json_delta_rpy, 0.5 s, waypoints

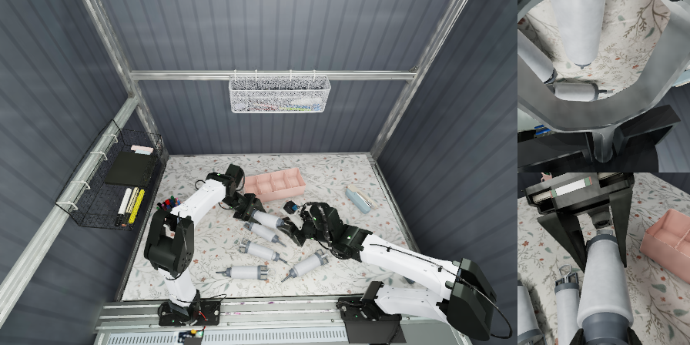R 235 -18 186, 46 72 -52, 84 -54 -1, 31. L 283 60 154, -17 -71 -69, 86 -44 24, 43. Camera -127 74 900, 64 -1 -77, -2 -100 0

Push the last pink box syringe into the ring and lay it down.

{"right": {"position": {"x": -3.1, "y": -4.6, "z": 2.9}, "rotation": {"roll": 0.0, "pitch": 0.3, "yaw": -0.1}, "grip": 0.66}, "left": {"position": {"x": -2.1, "y": -1.7, "z": 0.0}, "rotation": {"roll": -0.4, "pitch": 0.7, "yaw": -0.2}, "grip": 0.30}}
